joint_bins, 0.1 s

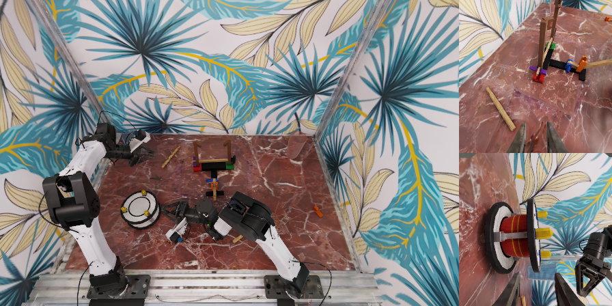R joints 55 133 56 75 -25 -87, 251 177 87, 17 99 -4, 9 2 100, 39. L joints 11 115 97 -53 56 67, 458 252 191, 34 -77 -54, -92 -40 0, 21. Camera -110 -60 911, 63 -2 -78, 0 -100 2

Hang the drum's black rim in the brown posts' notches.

128 130 131 128 128 126 109 128 128 128 128 128 128 60
